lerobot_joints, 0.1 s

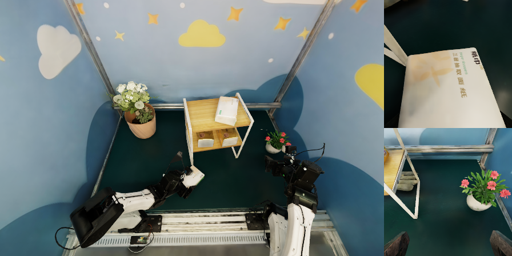R joints -28 28 30 -30 -26 -12, 234 -349 207, 90 -1 -43, -2 -100 0, 92. L joints -47 70 11 24 2 1, 195 74 36, 51 -63 -58, -78 -63 1, 91. Camera -118 75 875, 63 -3 -78, -2 -100 2
{"right_j1.pos": -28.3, "right_j2.pos": 28.0, "right_j3.pos": 30.4, "right_j4.pos": -30.4, "right_j5.pos": -26.5, "right_j6.pos": -11.6, "right_grip.pos": 100, "left_j1.pos": -46.8, "left_j2.pos": 70.4, "left_j3.pos": 10.5, "left_j4.pos": 24.1, "left_j5.pos": 2.1, "left_j6.pos": 1.0, "left_grip.pos": 99}

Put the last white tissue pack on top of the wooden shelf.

{"right_j1.pos": -28.3, "right_j2.pos": 28.0, "right_j3.pos": 30.4, "right_j4.pos": -30.4, "right_j5.pos": -26.5, "right_j6.pos": -11.6, "right_grip.pos": 100, "left_j1.pos": -47.3, "left_j2.pos": 70.9, "left_j3.pos": 10.6, "left_j4.pos": 25.0, "left_j5.pos": 0.5, "left_j6.pos": 0.9, "left_grip.pos": 100}
